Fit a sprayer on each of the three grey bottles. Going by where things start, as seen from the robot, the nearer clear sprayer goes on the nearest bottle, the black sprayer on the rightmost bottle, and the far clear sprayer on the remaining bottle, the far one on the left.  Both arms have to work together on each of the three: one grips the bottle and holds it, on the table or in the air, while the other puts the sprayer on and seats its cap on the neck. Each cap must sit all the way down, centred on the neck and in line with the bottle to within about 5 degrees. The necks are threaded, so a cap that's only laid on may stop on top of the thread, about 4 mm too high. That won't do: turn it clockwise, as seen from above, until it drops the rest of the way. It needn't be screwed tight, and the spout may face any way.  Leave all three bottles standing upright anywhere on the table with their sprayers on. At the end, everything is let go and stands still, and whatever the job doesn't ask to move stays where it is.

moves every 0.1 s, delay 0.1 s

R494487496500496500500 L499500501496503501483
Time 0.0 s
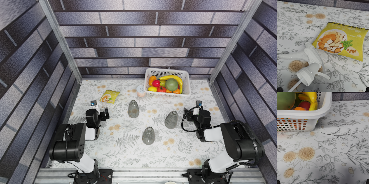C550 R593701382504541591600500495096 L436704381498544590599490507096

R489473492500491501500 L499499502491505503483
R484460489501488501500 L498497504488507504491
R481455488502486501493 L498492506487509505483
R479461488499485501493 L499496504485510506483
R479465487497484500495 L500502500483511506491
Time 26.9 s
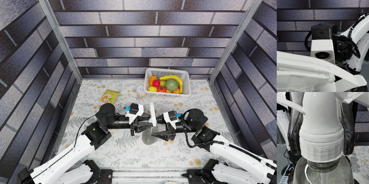C550 R514643319400504500500501600062 L520629320600501502502500400031

R502505501498521499490 L501501503498478501490
R502512506496525497490 L501507508497474502490
R503520512494528496490 L500514514496471504490
R503524514493529495490 L499517517495470505490
R503526514493529495490 L498519517495469505490
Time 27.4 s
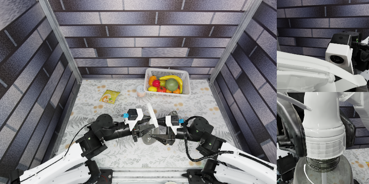C550 R514638316403499522523498597062 L519624317596495526526501404031

R504527514493529494490 L498520516495469506490
R504527512494528494490 L498521515496470506490
R504527511495528494490 L498521513496470506490
R505527511495528494490 L499520513497471506490
R505525512496528495490 L499518513497470506490
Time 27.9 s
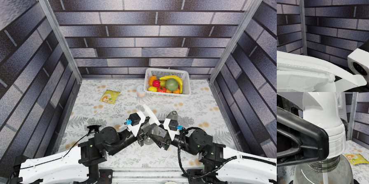C550 R513639318413500549549501587062 L519625319584496553553497415031

R505522511497521496490 L499517511498478506490
R504518508498513496490 L498511507499486503490
R502512504499506498490 L498508503500494501490
R501509502 L499508501500497500490
R501508501 L499507501
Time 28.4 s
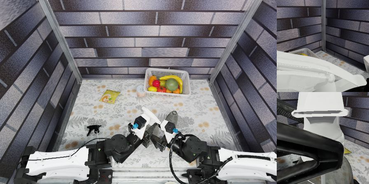C550 R514643320424505565565500576062 L518630322572501570570498428031

R501508500500495499490 L500506500500505501490
R501507500500488500490 L501505499500512501490
R500506498500481500490 L502505497500519501490
R500505495500478500490 L504504494500523501490
R500503492500476500490 L505505491500525502490
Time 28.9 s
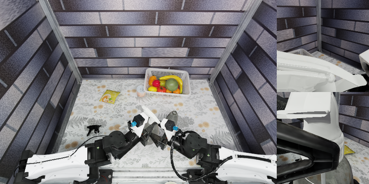C550 R514644322418505556556500583062 L519631323579500561561498421031

R500503490500475500490 L505504489500526502490
R500504489500475500490 L505505489499526502490
R500504488500475500490 L505505488499527502490
R499504487500474500490 L504504487499527502490
R499503488500474500490 L503503487499527501490
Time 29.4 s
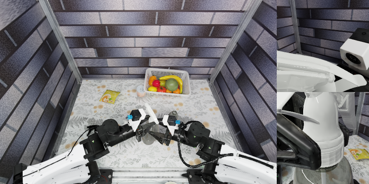C550 R514644321406506533533502594062 L519632323594501535535499406031

R499501490500481500490 L502500488500519500490
R499498490501487501490 L502496488501513499490
R499495489501491502490 L501494488501508498490
R499496491501493501490 L501495491501506499490
R500497494501495500490 L501496493501504499490
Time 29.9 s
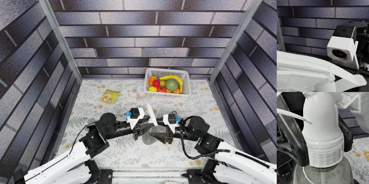C550 R514645320402506520521503598061 L519633321597502523523499403031

R500498495501496500490 L501497494500503499490
R500498496501497500490 L501497496
R500498497 L500497498
R500499498 L500497499
L500497499
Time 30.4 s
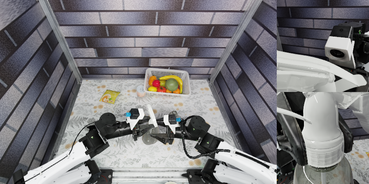C550 R514645319402505517517502598061 L519632320598502520520499402031

L500498500
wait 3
L500497500500500500514
L500496500
L500496501501500500515
R500507500 L500492501
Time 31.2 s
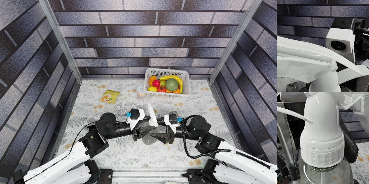C550 R514642319401503516516500599061 L519633320598504519519497402044

R500509501498500498490 L500491502
R500509501497501498490 L500490502502499498500
R500509501498501498490 L500490502502499498500
R500509501498500498490 L499490502502499498500
R500509501497500498490 L485492499502493498500
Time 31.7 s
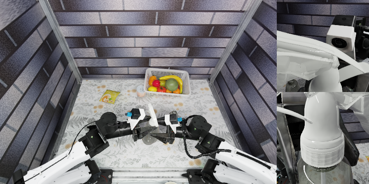C550 R514642319401503517517500599061 L520633320598505519519497402045

R499509501497500498490 L470495496501487498500
R499509501497500498490 L467499496500486499500
R512506509497505497490 L467506503498485500500
R524505517496509496490 L471513514496485501500
R534502522496512496490 L472522521493485503500
